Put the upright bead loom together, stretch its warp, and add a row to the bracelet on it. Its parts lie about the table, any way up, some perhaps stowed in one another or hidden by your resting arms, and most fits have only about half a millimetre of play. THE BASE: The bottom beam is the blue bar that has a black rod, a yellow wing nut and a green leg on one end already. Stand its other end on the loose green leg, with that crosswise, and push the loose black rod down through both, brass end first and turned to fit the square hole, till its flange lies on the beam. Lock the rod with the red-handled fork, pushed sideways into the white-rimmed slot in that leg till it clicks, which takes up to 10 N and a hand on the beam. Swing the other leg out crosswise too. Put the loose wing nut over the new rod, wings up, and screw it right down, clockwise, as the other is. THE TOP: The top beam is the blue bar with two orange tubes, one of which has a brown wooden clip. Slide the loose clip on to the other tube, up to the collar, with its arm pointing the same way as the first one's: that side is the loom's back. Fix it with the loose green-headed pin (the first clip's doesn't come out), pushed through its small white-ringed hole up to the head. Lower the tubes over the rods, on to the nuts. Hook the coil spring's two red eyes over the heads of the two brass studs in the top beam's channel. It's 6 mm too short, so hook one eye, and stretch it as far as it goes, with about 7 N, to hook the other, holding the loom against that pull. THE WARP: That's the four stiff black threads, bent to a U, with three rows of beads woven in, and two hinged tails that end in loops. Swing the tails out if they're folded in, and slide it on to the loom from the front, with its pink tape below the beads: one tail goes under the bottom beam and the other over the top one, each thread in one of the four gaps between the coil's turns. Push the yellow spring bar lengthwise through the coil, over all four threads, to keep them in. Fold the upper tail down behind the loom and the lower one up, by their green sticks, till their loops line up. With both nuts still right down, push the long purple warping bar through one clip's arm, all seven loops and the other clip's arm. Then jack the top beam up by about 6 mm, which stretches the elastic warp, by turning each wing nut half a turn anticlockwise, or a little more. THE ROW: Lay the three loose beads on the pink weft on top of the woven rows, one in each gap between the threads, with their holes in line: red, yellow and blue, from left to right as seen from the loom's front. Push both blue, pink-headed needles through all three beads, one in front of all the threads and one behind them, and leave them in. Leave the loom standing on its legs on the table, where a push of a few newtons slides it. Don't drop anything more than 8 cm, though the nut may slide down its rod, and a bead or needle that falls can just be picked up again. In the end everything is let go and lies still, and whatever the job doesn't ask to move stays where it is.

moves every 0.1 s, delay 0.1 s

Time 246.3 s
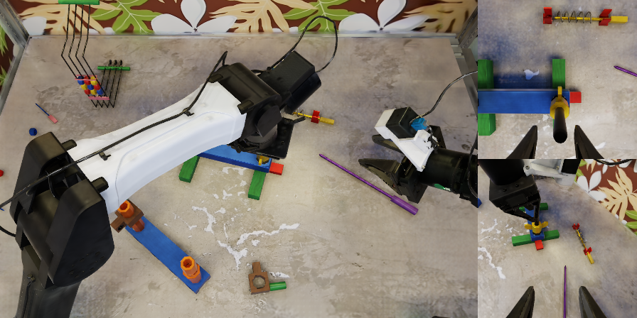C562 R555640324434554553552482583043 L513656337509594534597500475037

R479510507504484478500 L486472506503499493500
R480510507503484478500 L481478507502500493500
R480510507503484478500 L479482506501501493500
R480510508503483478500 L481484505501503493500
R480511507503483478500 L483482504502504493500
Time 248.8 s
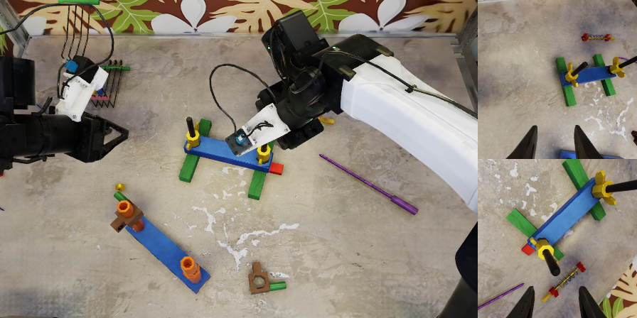C562 R517647339474594524447466577043 L450641332550570551585474453037

R500507497498496493500 L490485482526512497500
R500507496498496493500 L494485483526512498500
R499507497498496493500 L493488482525510498500
R500507497498496493500 L494488484523509499500
R501507496498496493500 L498489486522509500500
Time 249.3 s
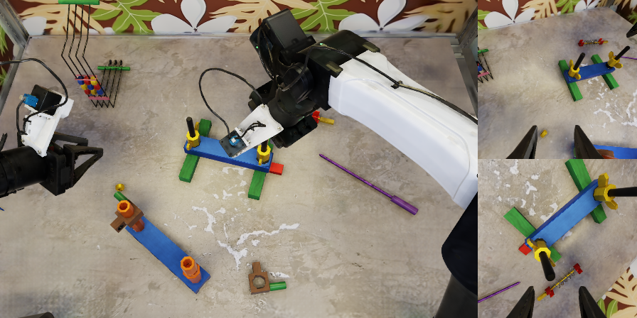C562 R516648339478595524442467575043 L442640325554557562581484444037

R502507496498497494500 L500490488519508501500
R502507496498497494500 L501491489517508501500
R501507496498498495500 L502491491516507501500
R501506497498498495500 L502492491515506501500
R502506496498498495500 L503493492513506500500
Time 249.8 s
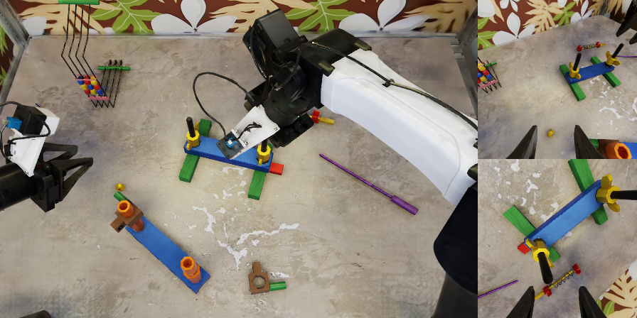C562 R515648340480595524439469573043 L439640321556548568579493439037

R502508496496498494500 L504492495510505500500
R501511496495497493500 L505492497508505500500
R501511496495497494500 L505493497507504500500
R503510494496498494500 L505494497507504500500
R505508493497499495500 L505494497507504499500
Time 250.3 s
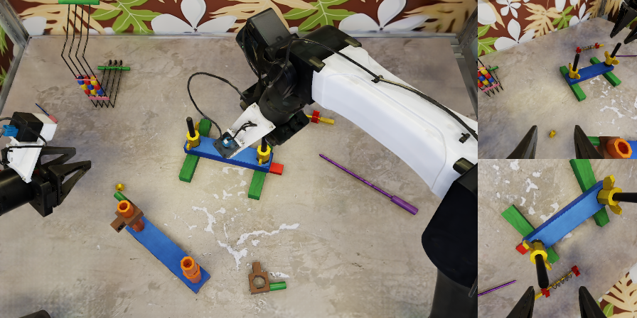C562 R514649341482596522437472572043 L439640320557545569578497438037

R504506494497499496500 L504495497505503499500
R504505494497499497500 L503496499503502500500
R504505494497499497500 L501498500
R503505496498499497500
R502504497
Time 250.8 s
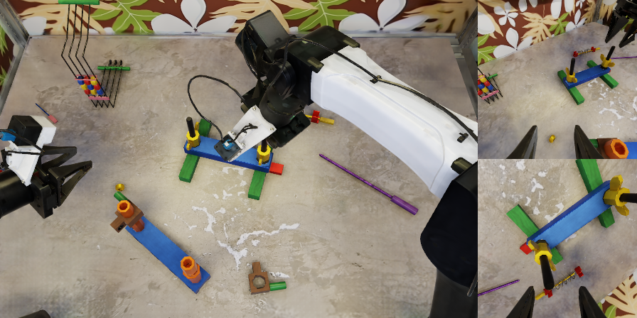C562 R515650340484597521436474573043 L440638319559541569576500435037

R501503498
hold
hold
hold
R500504500498500499500
R499508500496500498500
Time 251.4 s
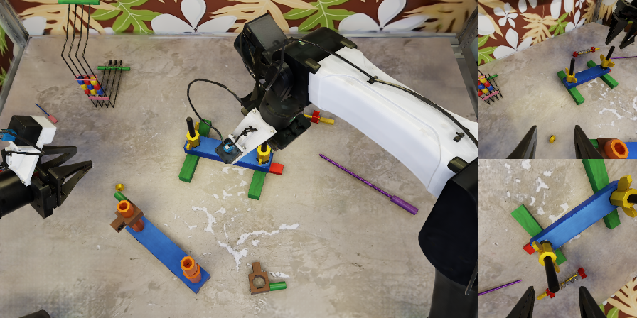C562 R515651339486597520435476572043 L440638319559541569576500435037

R500511500495500496500
R501513499494500496500
R501512497493500496500
R502511497493500495500
R502511497493500495500
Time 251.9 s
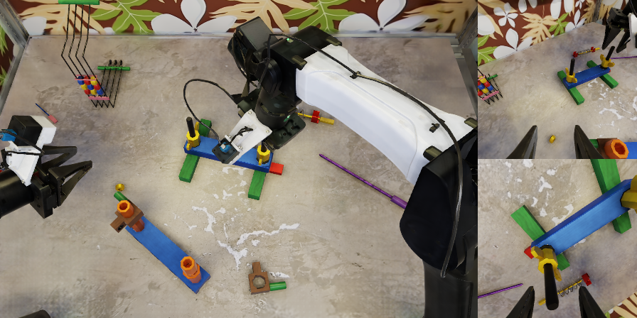C562 R514655340490599514434483574043 L440638319559541569576500435037

R503512496493500495500
R503512495493500495500
R503511495493500496500
R503508496494500496500
R503508495494500496500
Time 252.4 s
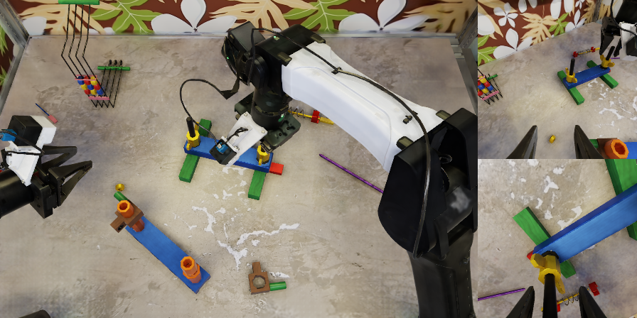C562 R514660340495600507434492574043 L440638319559541569576500435037

R503508495494500496500
R503508495494500496500
R503506495495500497500
R503504495497500498500
R503501495
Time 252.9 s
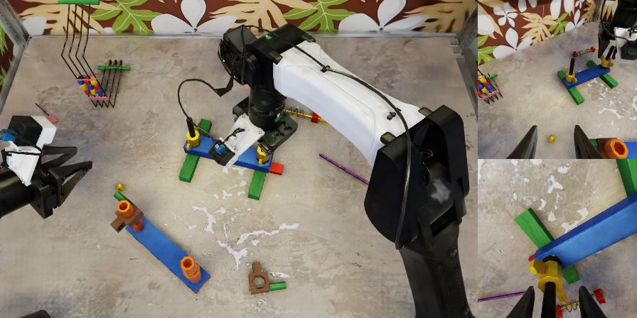C562 R514662340499600502434498575043 L440638319559541569576500435037

R503501496
R503501496
R503501496
R503501496
R503501496
R502501497
R501500498
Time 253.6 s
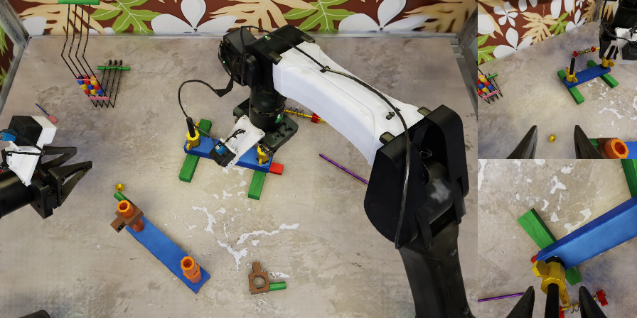C562 R515663339500600501434499575043 L440638319559542569576500435037

R500498499
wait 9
R500504500
R500509500
R500511501
R498506504
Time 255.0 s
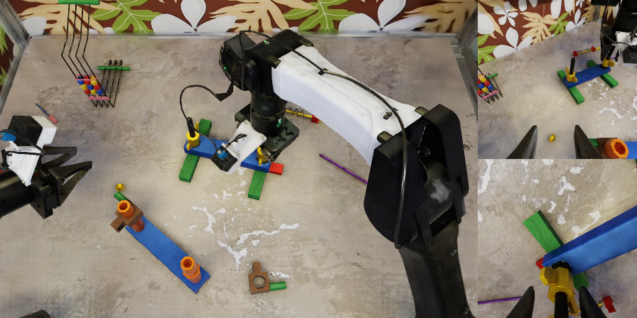C562 R516665337502600498433502575043 L440638319559542569576500435037

R496504507503500502500
R496504507503500502500
R497506506502501502500
R498508505
R498508506
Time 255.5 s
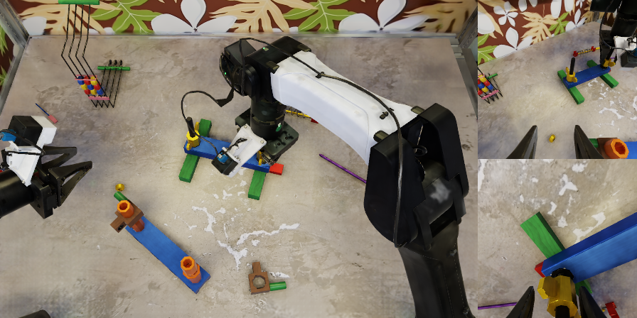C562 R516668337502600498433502575043 L440638319559542569576500435037

R498506506502523501500
R498504506502545501500
R499503505502564501500
R499503505502573501500
R499502505501578501500
